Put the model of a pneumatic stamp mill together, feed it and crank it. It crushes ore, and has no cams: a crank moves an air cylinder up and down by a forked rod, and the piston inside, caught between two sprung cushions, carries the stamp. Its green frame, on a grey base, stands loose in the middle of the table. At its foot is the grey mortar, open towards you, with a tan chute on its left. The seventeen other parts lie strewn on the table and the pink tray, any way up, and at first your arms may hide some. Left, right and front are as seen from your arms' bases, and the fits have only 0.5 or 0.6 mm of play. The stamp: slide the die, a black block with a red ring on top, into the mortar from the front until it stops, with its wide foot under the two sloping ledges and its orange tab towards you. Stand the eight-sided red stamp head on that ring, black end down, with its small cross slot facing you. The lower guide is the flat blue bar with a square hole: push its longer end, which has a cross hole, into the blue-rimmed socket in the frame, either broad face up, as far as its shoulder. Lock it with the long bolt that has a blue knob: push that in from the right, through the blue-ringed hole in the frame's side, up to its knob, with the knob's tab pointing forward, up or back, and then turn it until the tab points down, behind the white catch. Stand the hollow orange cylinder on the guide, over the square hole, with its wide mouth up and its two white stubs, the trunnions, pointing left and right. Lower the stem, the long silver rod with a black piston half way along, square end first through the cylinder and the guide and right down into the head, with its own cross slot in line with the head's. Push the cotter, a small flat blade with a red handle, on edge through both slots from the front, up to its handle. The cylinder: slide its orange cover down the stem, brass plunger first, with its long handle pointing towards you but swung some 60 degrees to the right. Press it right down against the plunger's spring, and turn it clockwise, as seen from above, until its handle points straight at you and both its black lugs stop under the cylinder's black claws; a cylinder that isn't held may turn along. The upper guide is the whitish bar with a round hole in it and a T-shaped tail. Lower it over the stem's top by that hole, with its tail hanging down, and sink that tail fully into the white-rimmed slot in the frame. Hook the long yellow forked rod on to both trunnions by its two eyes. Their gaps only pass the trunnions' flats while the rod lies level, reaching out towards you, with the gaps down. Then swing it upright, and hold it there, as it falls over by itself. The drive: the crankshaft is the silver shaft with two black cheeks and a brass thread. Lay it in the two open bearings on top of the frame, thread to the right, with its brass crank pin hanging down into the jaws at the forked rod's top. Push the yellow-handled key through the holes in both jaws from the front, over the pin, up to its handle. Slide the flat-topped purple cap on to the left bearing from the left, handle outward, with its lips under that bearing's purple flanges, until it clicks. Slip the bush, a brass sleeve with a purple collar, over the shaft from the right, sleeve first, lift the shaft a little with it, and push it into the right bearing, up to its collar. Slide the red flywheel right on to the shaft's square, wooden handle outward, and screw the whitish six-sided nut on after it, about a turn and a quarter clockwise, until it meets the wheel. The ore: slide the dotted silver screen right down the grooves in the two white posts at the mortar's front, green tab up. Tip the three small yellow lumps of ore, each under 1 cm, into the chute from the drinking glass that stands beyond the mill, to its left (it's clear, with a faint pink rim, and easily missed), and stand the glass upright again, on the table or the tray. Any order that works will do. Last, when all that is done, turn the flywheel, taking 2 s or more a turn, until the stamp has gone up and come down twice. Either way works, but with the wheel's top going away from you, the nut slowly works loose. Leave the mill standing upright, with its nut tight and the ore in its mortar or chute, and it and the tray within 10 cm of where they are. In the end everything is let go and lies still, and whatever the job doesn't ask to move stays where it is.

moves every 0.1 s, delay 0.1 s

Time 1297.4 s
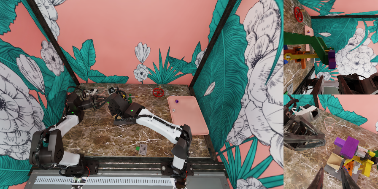C551 R454657355458558569583494556030 L442660369595499530499400499027

L499499498
hold
hold
hold
R506496504500501501516 L498498500501500503500
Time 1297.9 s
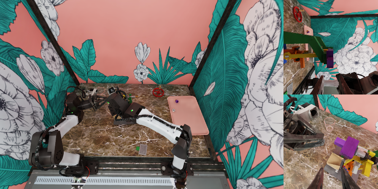C551 R454657355458558569583494556030 L442659368595498530499400498027

R512492509500501501516 L495495500503500505500
R521488514500501501508 L490497498505499512500
R527485516 L485497496508499517500
R531485516501500500500 L481506494507499523500
R532484514 L479518491504499526500
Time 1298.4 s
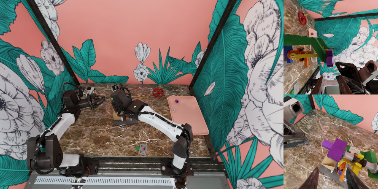C551 R460657362460559570584494553045 L438657368594507533509401493027

R530487512501499500500 L479527487501499529500
R529493510499498498500 L478530484500500530500
R528499509498498497500 L478527481501500530500
R527500509498498497500 L479521479502500530500
R529496509 L478518479503500530500
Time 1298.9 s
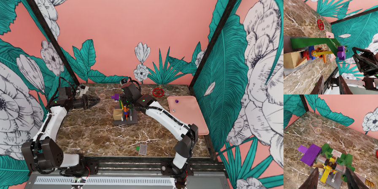C551 R471653370462559571586494551045 L431659365586534538541410487027

R531493509500498499500 L476513481505501531500
R535492510500499499500 L475510482506501531500
R538495511499499498500 L474511484505500531500
R540499511 L476514485503500529500
R541501511498499498500 L477515486502500527500
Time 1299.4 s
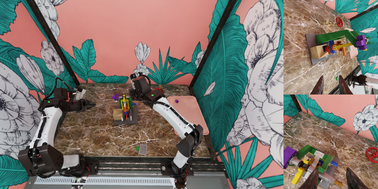C551 R483652378465560572587493549045 L425663359572556541567427483027

R533500506 L480513489501500522500
R529499508501499500500 L481512490501500520500
R527499513503499502500 L482513490501501519500
R529499519504501503500 L483515489500501519500
R520496515505500504500 L487513491499501514500
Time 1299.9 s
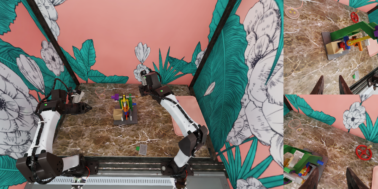C551 R500653387469561573589493545045 L419666354553572545584450481027

R513505514503501504500 L487511493500500514500
R507518514500501504500 L486509496502500515500
R509529517497502504500 L484507496503500517500
R509527516497503503500 L486505499504500515500
R512533519496505504500 L485505500504500515500
